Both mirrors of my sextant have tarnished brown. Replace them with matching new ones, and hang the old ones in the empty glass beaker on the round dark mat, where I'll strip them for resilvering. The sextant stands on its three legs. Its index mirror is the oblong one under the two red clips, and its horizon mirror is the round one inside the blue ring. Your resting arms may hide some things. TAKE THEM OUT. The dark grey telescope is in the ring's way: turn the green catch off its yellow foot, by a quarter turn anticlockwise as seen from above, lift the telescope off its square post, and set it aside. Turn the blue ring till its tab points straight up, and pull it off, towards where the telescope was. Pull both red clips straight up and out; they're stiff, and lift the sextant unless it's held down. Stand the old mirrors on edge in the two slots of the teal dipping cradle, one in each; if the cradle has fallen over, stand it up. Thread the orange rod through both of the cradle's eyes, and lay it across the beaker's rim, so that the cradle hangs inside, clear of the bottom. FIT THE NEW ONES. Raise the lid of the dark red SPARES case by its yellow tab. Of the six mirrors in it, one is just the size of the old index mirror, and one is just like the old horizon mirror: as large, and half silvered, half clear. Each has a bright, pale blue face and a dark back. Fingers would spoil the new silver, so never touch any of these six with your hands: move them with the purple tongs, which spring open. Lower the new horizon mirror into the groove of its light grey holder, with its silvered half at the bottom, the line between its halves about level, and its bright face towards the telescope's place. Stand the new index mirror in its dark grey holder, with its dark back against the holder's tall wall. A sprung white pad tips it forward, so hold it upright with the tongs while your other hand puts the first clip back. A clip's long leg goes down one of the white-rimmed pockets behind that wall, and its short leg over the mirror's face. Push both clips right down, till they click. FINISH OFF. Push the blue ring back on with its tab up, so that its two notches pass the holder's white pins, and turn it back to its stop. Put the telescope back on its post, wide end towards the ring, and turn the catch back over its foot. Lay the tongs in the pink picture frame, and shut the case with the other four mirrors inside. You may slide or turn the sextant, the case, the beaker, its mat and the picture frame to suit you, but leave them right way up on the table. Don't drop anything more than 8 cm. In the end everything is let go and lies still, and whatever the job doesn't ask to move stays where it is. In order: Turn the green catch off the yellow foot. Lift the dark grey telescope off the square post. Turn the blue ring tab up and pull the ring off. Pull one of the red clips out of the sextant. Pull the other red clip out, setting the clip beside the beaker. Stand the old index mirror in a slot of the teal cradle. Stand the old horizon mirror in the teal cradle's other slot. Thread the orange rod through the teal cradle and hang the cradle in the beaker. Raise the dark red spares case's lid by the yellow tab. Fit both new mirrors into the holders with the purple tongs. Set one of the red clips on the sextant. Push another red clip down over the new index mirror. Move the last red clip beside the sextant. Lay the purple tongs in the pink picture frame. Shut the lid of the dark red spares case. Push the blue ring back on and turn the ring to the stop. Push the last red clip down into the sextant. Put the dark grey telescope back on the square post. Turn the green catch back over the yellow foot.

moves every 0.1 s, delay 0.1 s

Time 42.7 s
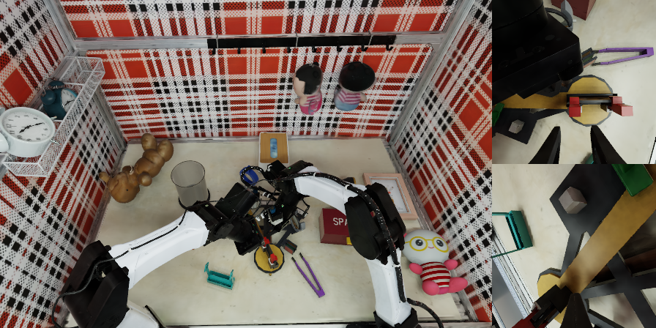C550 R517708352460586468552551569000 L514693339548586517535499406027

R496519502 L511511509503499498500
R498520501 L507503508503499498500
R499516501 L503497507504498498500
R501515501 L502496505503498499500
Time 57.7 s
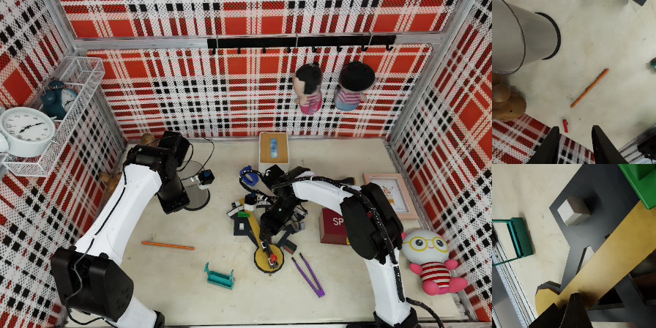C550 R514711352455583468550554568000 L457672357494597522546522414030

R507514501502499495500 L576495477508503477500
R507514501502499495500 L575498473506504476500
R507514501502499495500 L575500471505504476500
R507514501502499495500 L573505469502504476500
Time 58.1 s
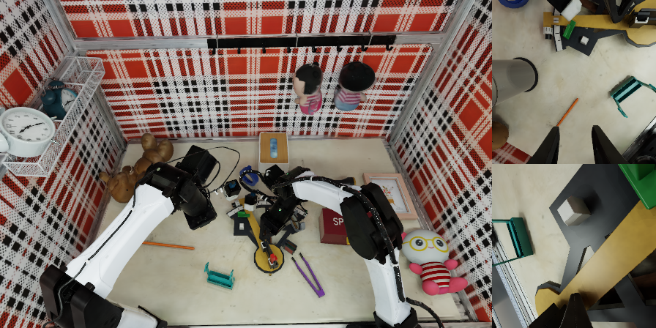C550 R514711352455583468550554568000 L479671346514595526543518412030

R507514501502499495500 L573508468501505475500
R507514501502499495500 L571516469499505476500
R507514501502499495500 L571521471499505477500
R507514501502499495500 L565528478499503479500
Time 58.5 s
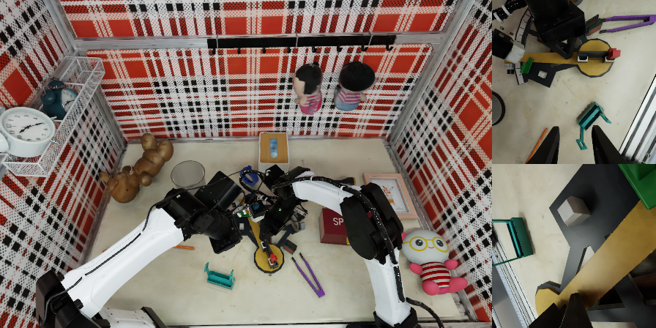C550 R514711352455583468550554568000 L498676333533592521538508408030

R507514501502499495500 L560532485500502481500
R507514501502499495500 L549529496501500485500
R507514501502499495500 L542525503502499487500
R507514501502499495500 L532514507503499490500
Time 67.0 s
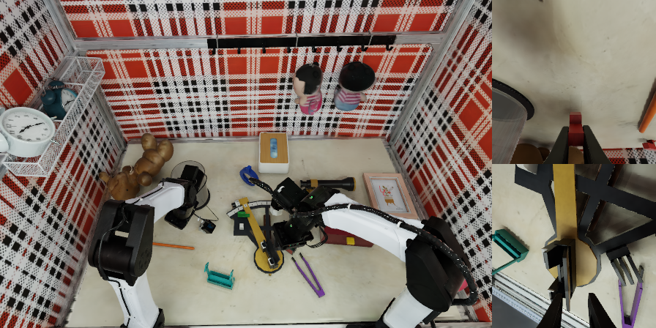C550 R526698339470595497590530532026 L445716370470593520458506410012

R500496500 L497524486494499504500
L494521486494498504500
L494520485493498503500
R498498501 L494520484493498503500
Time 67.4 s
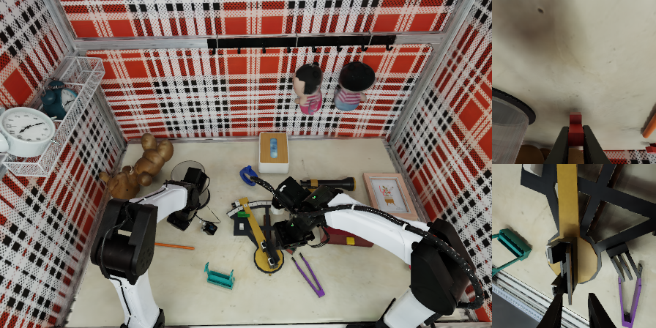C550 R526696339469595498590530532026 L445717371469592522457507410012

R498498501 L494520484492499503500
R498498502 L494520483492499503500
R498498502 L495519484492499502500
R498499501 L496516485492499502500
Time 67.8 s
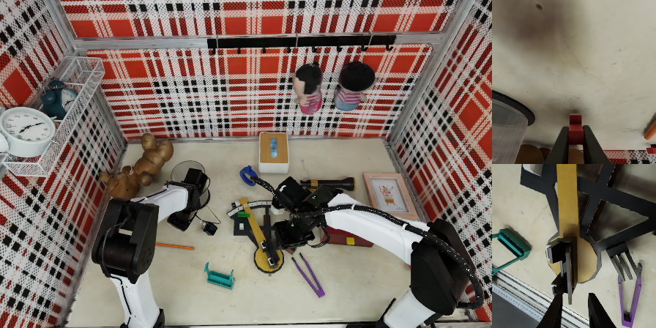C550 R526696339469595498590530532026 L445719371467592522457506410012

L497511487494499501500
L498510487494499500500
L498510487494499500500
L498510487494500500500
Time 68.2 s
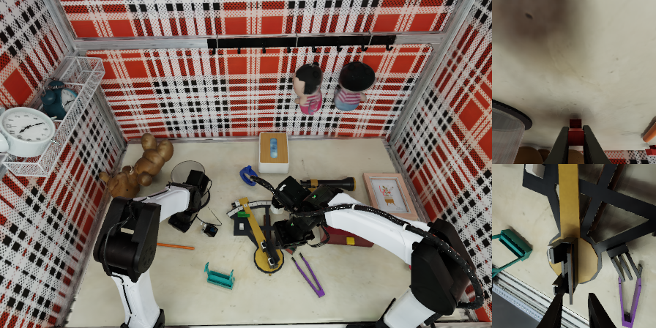C550 R526696339469595498590530532026 L445719370466592522457506410012

L497510487493500500500
L497510488493500500500
L497510488493500500500
L497509488493500500500
L497509488493500500500
L497509488493500500500
L497509488493500500500
L497509488494500500500
L497508488494500500500
L497508488494500500500
L497508488494500500500
L497508488493500500500
L497508488493500500500
L497507488494500500500
L497507488494500500500
L497507488494500500500
L497507488494500500500
L497507488494500500500
L497507488494500500500
L497507488494500500500
L498507488494500500500
L498507488494500500500
L497507488494500500500
L498507488494500500500
L498506489494500500500
L499507491494500500500
L500507494494500500500
L501508496494500500500
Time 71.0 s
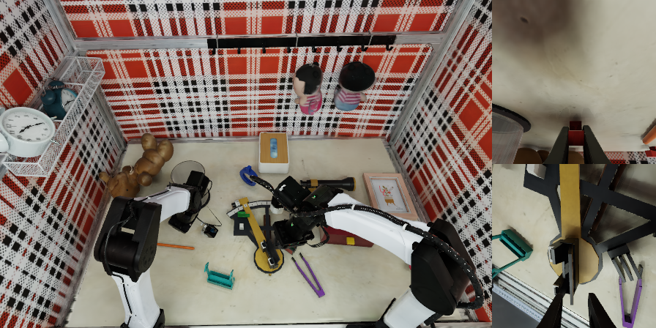C550 R526696340468595498590530532026 L445720370466592521457505410012

L502508498495500499500
L501508498496500499500
L501503500
L501499502
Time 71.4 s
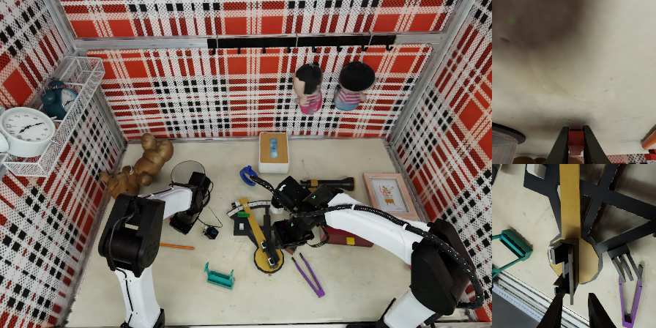C550 R526696340468595498590530532026 L445722369465592517457501410012

L501498502
L501498502
L501498502
L501499502
L501499502
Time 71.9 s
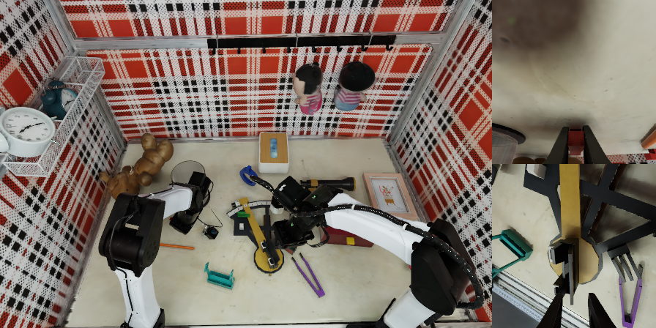C550 R526696340468595498590530532026 L445722369465592517457500410012

L501499502
L501499502
L501499502
L501499502
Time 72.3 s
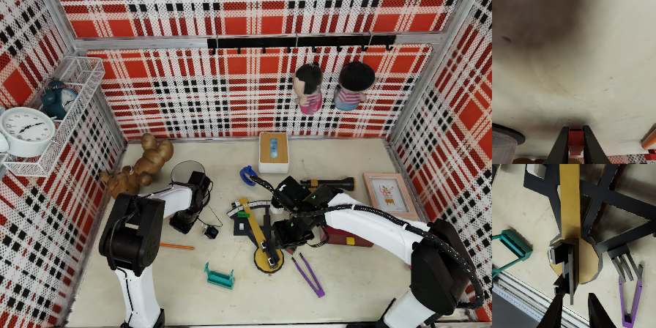C550 R526696340468595498590530532026 L445722369466593516457500409012

L501499502
L501499502
L501499502
R497504500 L501499501500500500518
R494508500499499500500 L501499502500500500518
R492512499 L500498503501500500511
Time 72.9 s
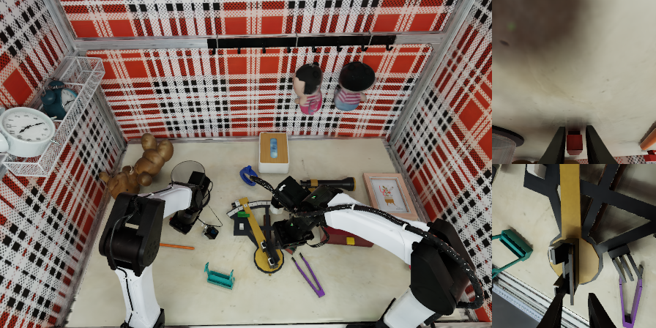C550 R526696339468595498590530532026 L445723368466593515458499409024

R492513499499498500500 L501498505
R493515499 L500498505
R493517499 L500498505
R495513499 L500498505
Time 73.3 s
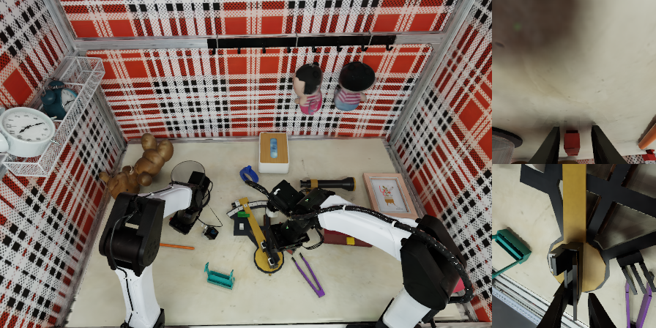C550 R523700339469595496589530534026 L445722368466593514458498409029

R497507500 L500498504
R498501502 L500486503
R499500502 L500473503
L499468498500498497500
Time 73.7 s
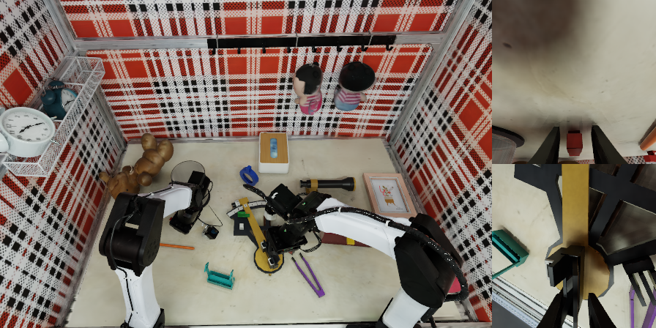C550 R522703339469595496589531534026 L446722369467593514458499409029

L497465491497496495500
L497470482494493489500
L498475476491490485500
L502480475490489481500
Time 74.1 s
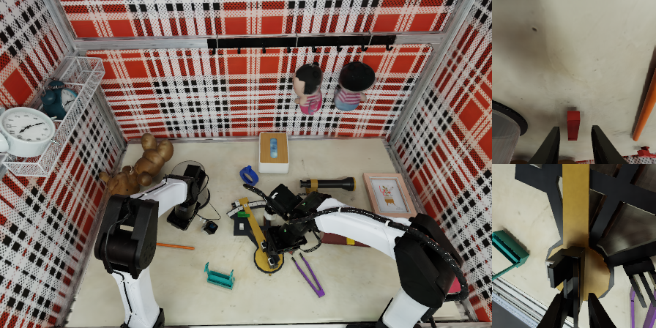C550 R522703339469595496589531534026 L446717367475596509461499408029

L506481475490489479500
L511479479491489477500
L514477483493489475500
L515474487494489474500
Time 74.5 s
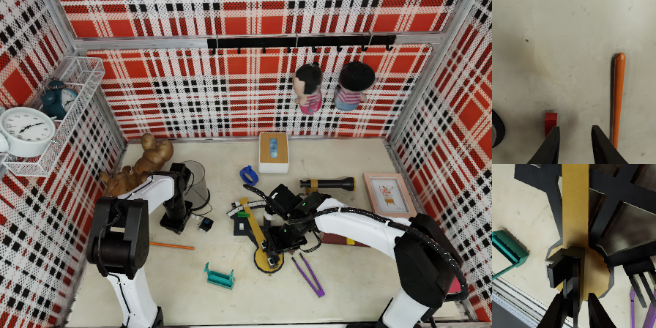C550 R522703339469595496589531534026 L447716361496600496472495404029

L516472489495490474500
L517468492497490474500
L518466494498491473500
L517463497499490473500
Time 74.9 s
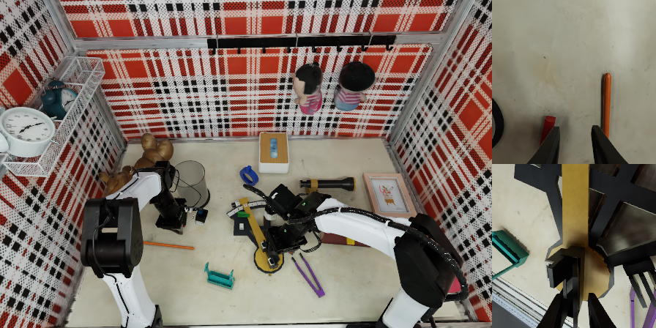C550 R522703339469595496589531534026 L450712360522597492483495402029

L516460499500490472500
L515459501501491473500
L515458501501492473500
L513461500502493477500
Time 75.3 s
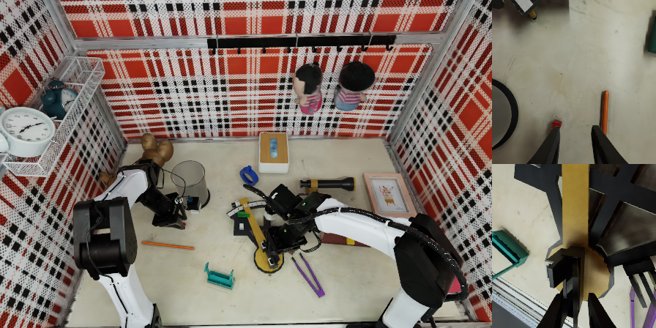C550 R522703339469595496589531534026 L453705361547588495495498400029

L512464499502494480500
L510472496501497487500
L508477495501499492500
L506481496501501496500
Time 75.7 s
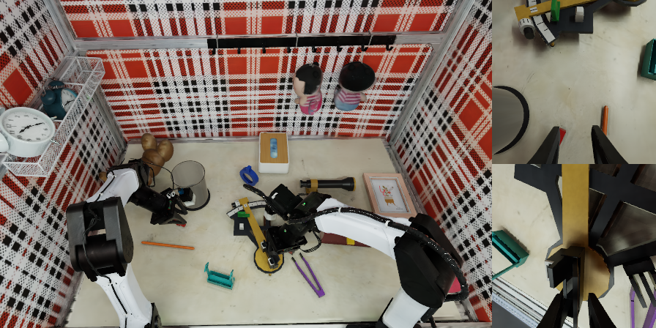C550 R522703339469595496589531534026 L455700362562579500502498400029

L504484496
L503485496
L502487495
L502488495
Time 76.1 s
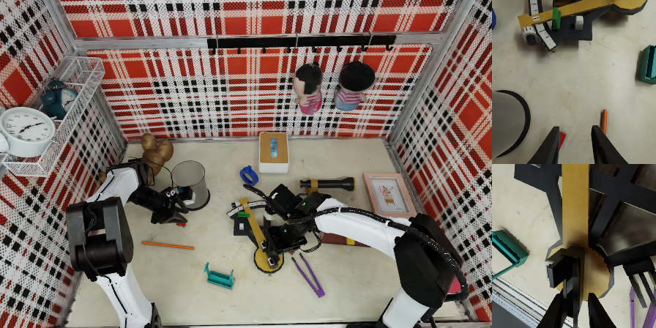C550 R522703339469595496589531534026 L456698362564577499501498400029

L501490497
L501493499
L500498500
hold
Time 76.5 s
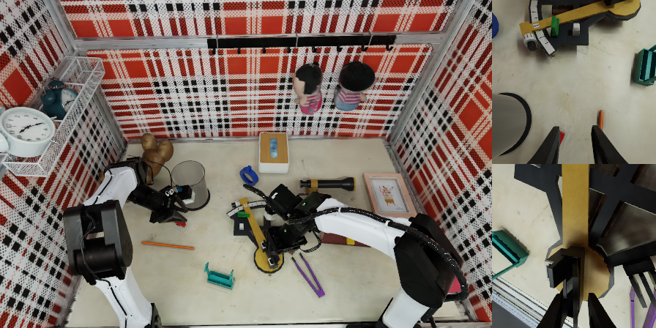C550 R522703339469595496589531534026 L456695361564577500501499400029

hold
hold
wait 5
R500500500500500500473
R500500500500500500473
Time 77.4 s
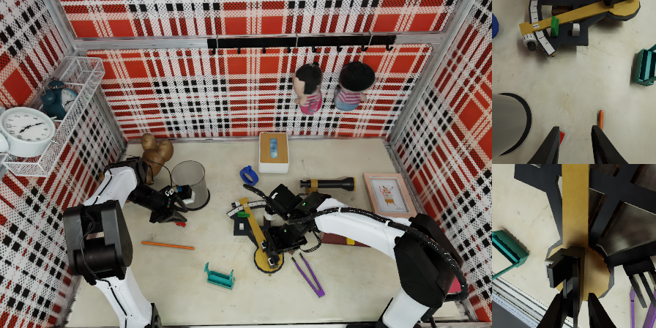C550 R522703339469595496589531534018 L456695361564577500501499400029

R500500500500500500490
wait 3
R503493501
R505487502
R506475502
R506463503
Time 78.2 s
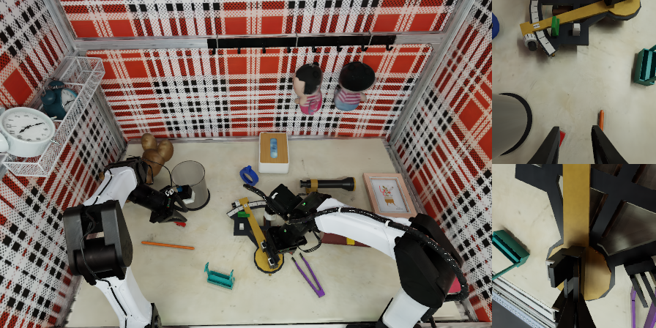C550 R522703338469595496589531533004 L456695361564577500501500400029

R504450505501498501497
R502443504502496501497
R496439493502489500497
R493439481501482498497
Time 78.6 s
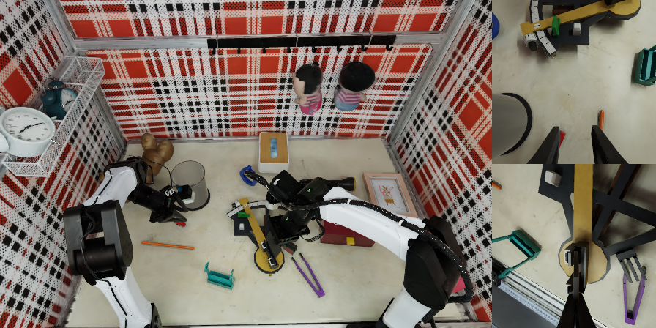C550 R522689341468595497589531535004 L456695361564577500501500400029

R489451467500476496497
R484465457500471495497
R481484450499470493497
R479493451499470492497
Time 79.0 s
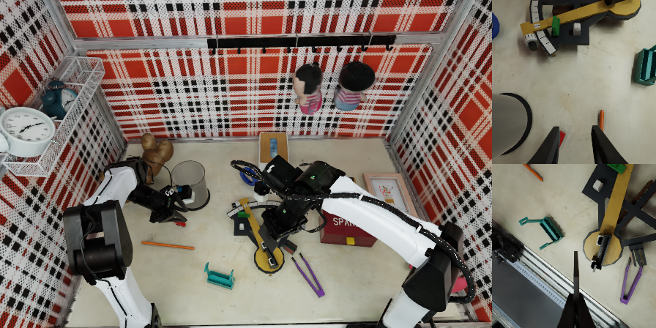C550 R517672334468594495579530554004 L456695361564577500501500400029

R475495452501471494497
R471495454503471496497
R465499452505472497497
R460503451507472498497
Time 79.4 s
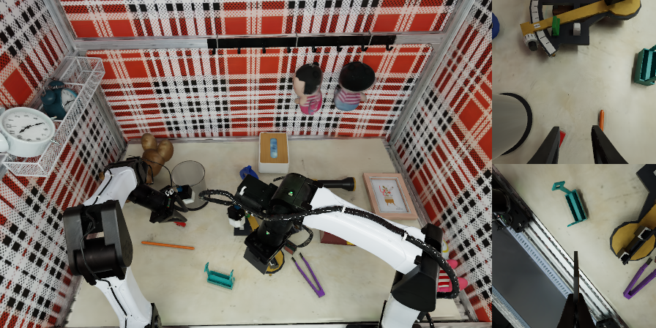C550 R507670318475596487560526575004 L456695361564577500501500400029

R452512453508474497497
R448518457510477497497
R446531472512483495497
R447541485513487494497
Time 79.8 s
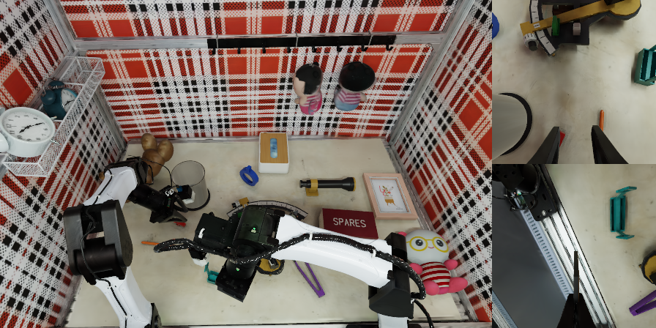C550 R492673301481597488538519591004 L456695361564577500501500400029

R456550508513492491497
R464556526513495489497
R483554539510497487497
R497550544507497486497
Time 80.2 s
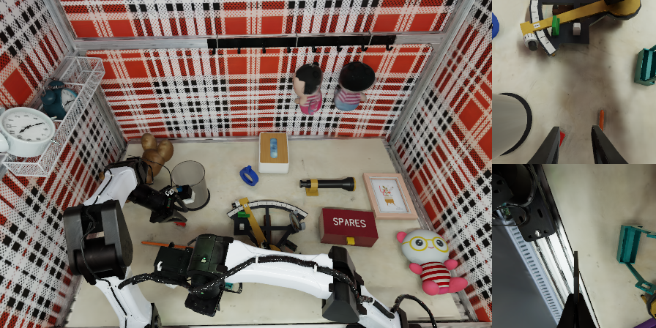C550 R477690301490599497530506595004 L456695361564577500501500400029

R509537542503498487497
R513526538501498489497
R511514521500497492497
R507507508500497495497
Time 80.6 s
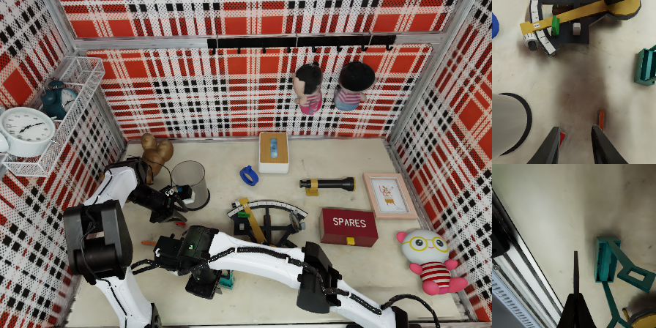C550 R477702314501600500532500595004 L456695361564577500501499400029

R504504499500496496497
R502504497500497497497
R502504497500497497497
R501505497500497497497
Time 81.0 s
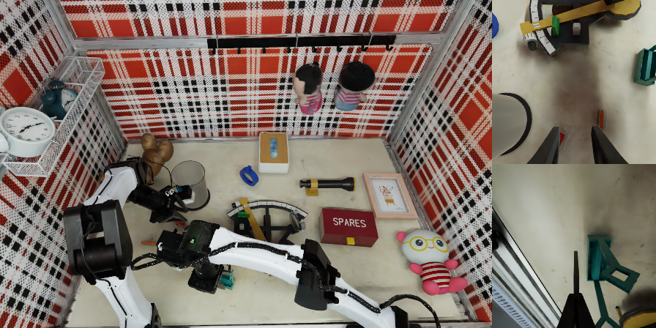C550 R479702316503600500531499595004 L456695361564577500501499400029

R501505497500498497497
R501504497
R502502498
hold
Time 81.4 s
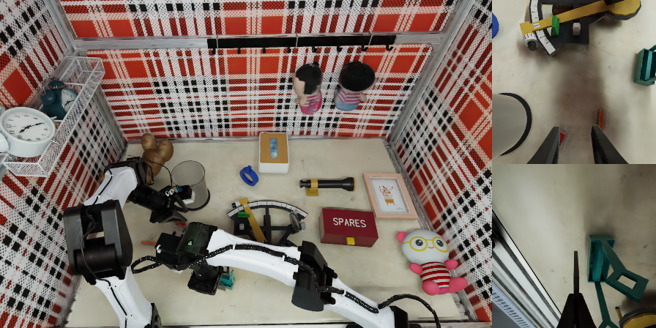C550 R479703315505600500529498596004 L456695361564577500501499400029

hold
hold
R504505506
R507510513
R509512518500500500497
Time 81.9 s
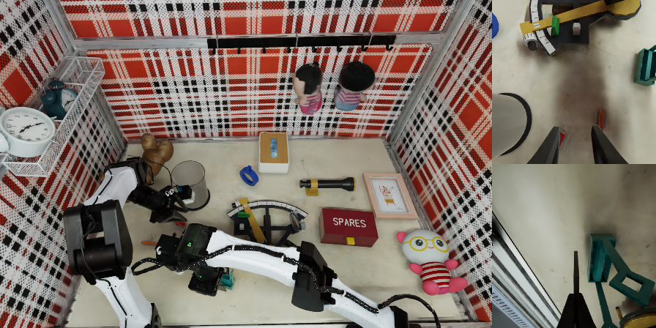C550 R480706315508600500529498596004 L456695361564577500501499400029

R505505523501500503497
R499494522502501506497
R496487516502501507497
R494483509502501507497
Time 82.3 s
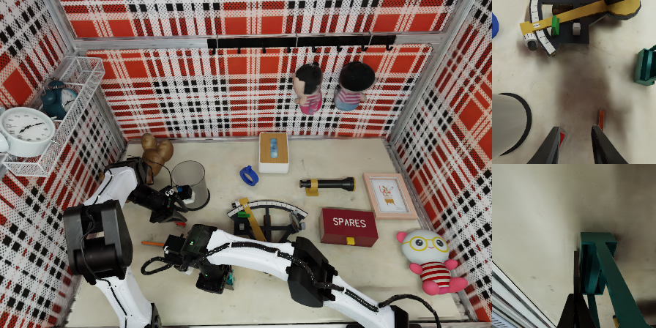C550 R484713319512599498528498596004 L456695361564577500501499400029

R495483506502500506497
R496483505502500506497
R496483505502501505497
R497484504501501505497
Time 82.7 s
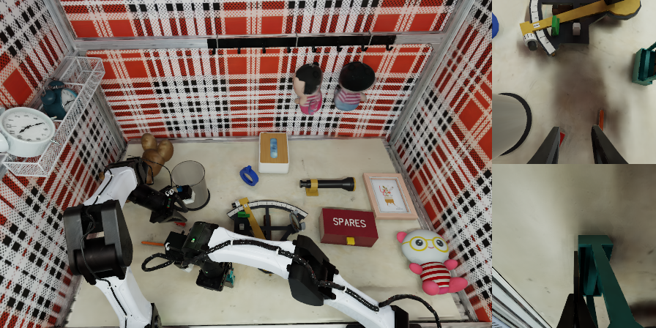C550 R483712320510599499528498596004 L456695361564577500501499400029

R497490504501501503497
R498496502
hold
hold
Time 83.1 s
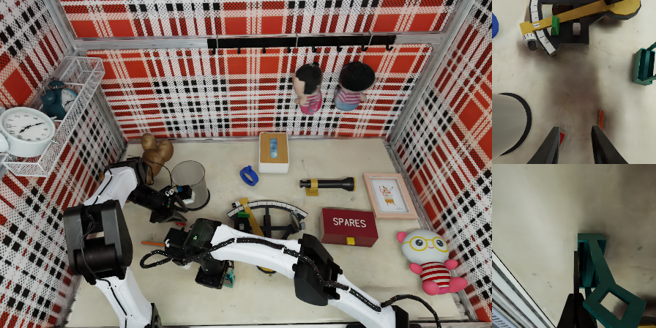C550 R482708321507600500528498596004 L456695361564577500501499400029

hold
R499501505
R500501508501500501497
R501502508
R503505505
R504505502
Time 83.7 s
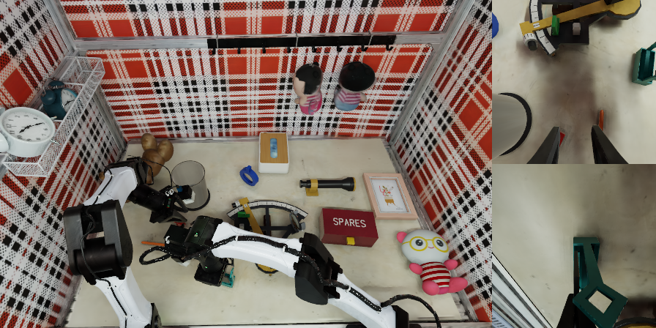C550 R481707322505600501529498596004 L456695361564577500501499400029

R503505500
R504505500
R504505499
R504505499
R502502500
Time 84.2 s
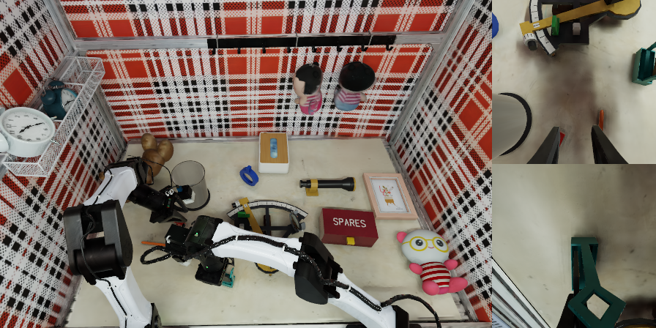C550 R482708323506600501528498596004 L456695361564577500501499400029

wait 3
R500503501
R500507501500500499497
R500507501
R501506500
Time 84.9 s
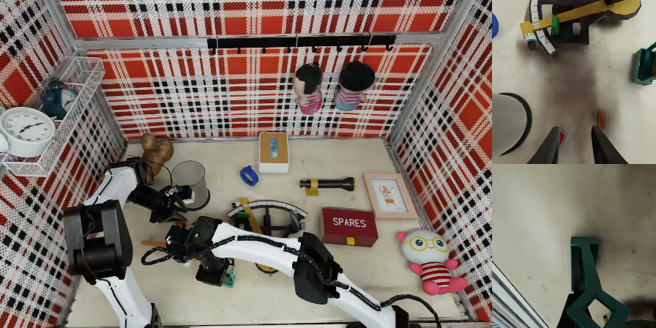C550 R482709323506600501528497596004 L456695361564577500501499400029

R498506501
R495506502500500500497
R495506502
R497508501
R499511500
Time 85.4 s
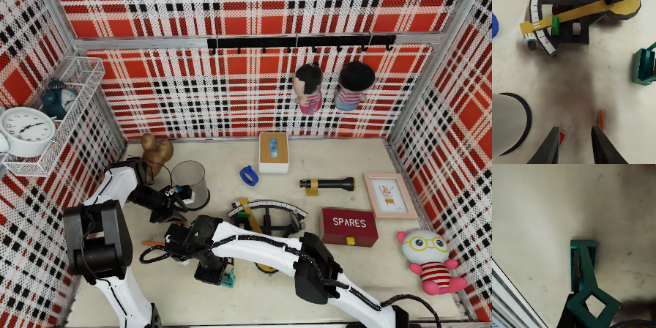C550 R481707323504600502528497596004 L456695361564577500501499400029

R501514500500500501497
R502516499501500504497
R504517499501500504497
R497506501502500508497
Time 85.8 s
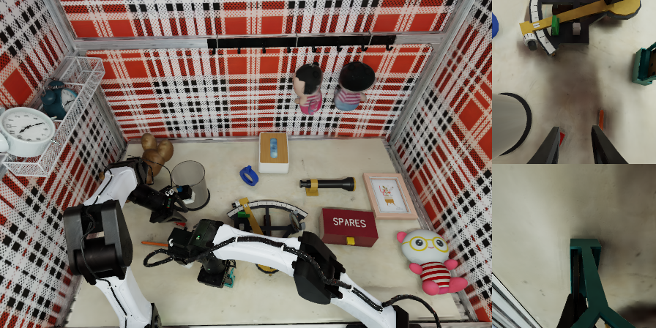C550 R483711322505600502528497596004 L456695361564577500501499400029

R493506503502500506497
R493506502501500504497
R494507502
R494507502
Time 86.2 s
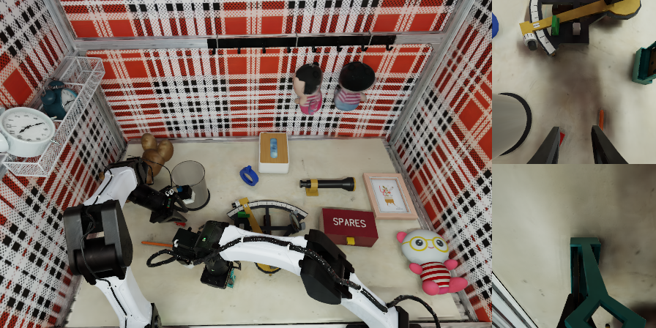C550 R484711322501600503528497596004 L456695361564577500501499400029

R495507502
R495507502
R495506502
R495507502
R496506502
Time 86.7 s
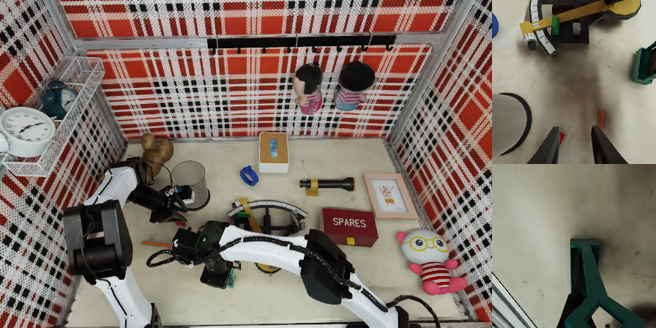C550 R483711322500600503528497596004 L456695361564577500501499400029

R496506501
R496506501
R496506501
R496506501
R496506501
R496506501
R496506501
R496506501
R497501501499501498497
R498497501498501496497
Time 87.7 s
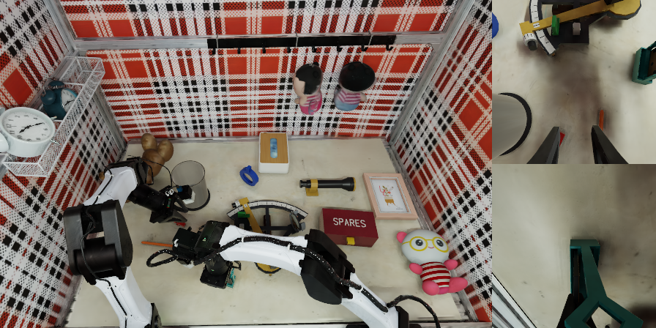C550 R483711322500600503528497596004 L456695361564577500501499400029

R499493500498501493497
R506489497496502490497
R514492493496502489497
R519496491496501489497
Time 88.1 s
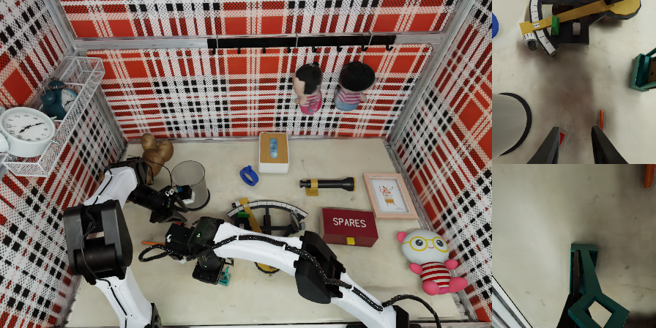C550 R477709325497600504528497596004 L456695361564577500501499400029

R521501491496501489497
R517501492497501491497
R514501493497501492497
R512501494497501493497
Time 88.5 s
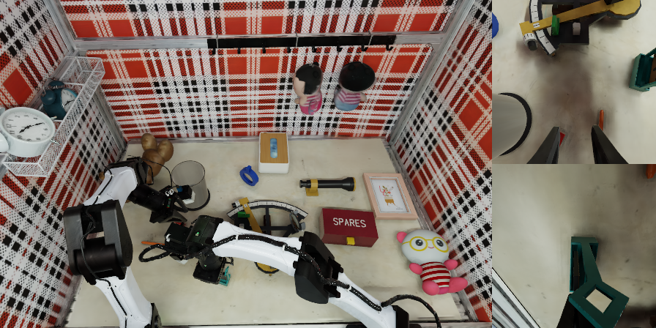C550 R479708324501600503528497596004 L456695361564577500501499400029

R511500494498501494497
R510500495498501495497
R507499496499501496497
R504499498
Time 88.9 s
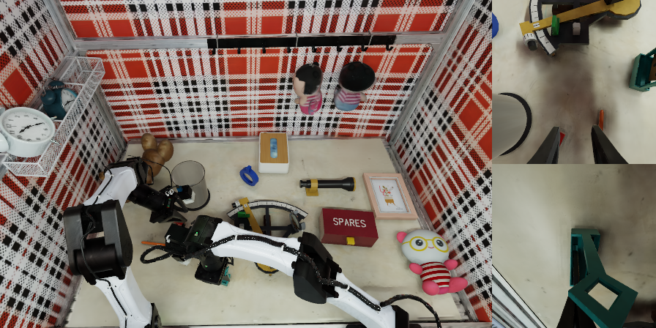C550 R482709323506600501529497596004 L456695361564577500501499400029

hold
hold
hold
hold
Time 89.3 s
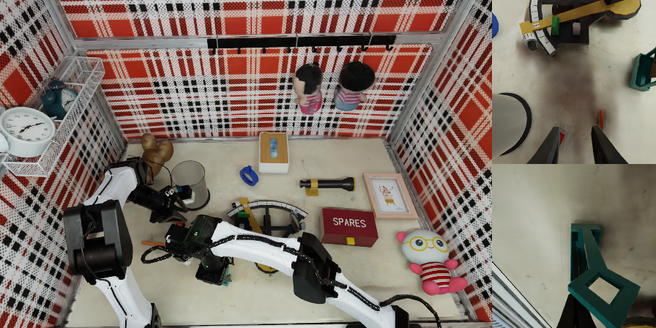C550 R482708323507600501530497595004 L456695361564577500501499400029

hold
R496501502500501501497
R493502503500502502497
R491502503500503503497
R493502502500502502497
R493503501
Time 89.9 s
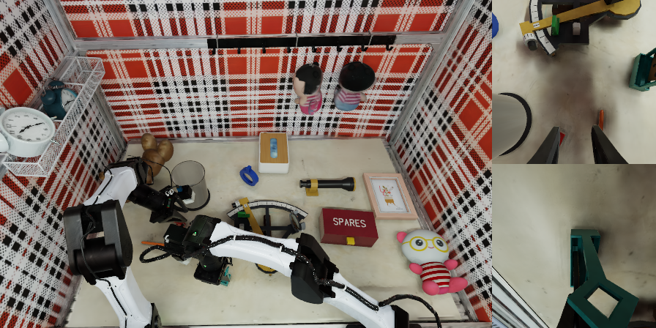C550 R481709324506600501531497595004 L456695361564577500501499400029

R492504501
R494505500
R496504500
R498502500
